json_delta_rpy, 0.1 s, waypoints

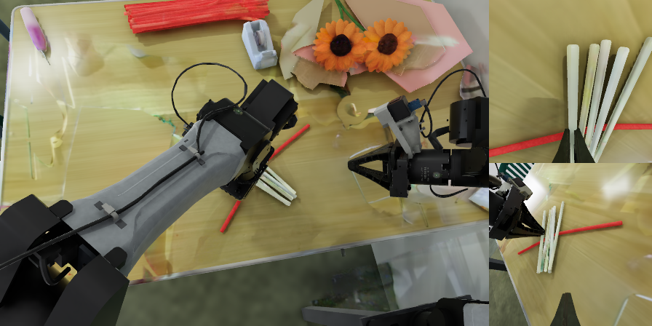R 286 -240 78, 35 76 -55, 55 -64 -54, 0. L 317 -53 22, 11 -16 -98, 71 -68 19, 6. Camera 119 36 621, 34 -14 -93, -18 -98 9

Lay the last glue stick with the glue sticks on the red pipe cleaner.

{"right": {"position": {"x": -0.6, "y": -0.3, "z": 0.2}, "rotation": {"roll": 0.2, "pitch": -0.3, "yaw": -0.1}}, "left": {"position": {"x": 1.8, "y": -1.5, "z": 1.1}, "rotation": {"roll": -0.8, "pitch": 0.2, "yaw": 0.5}, "grip": 0.00}}
